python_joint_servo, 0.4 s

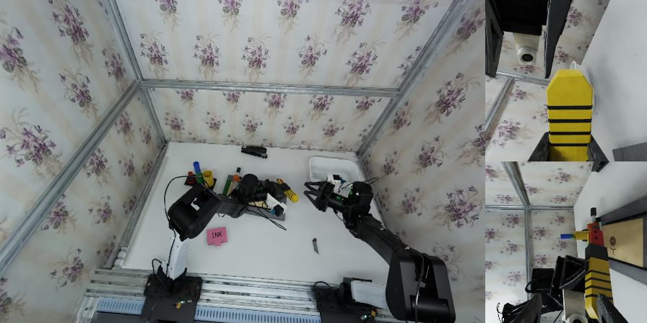R joints -2 76 34 22 -57 71, 335 -171 206, 53 83 -19, -7 -17 -98, 49. L joints -39 118 59 50 35 79, 355 -99 151, 27 -96 -12, -30 4 -95, 30. Camera -127 58 889, 65 4 -76, 7 -100 1
right.servo_j([-0.037, 1.334, 0.587, 0.389, -0.999, 1.245])
right.gripper.move(0.049)
left.servo_j([-0.672, 2.057, 1.029, 0.876, 0.619, 1.380])
left.gripper.move(0.030)

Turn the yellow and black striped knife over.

right.servo_j([-0.027, 1.338, 0.581, 0.393, -1.014, 1.244])
right.gripper.move(0.050)
left.servo_j([-0.632, 2.170, 1.123, 1.158, 0.706, 1.356])
left.gripper.move(0.023)
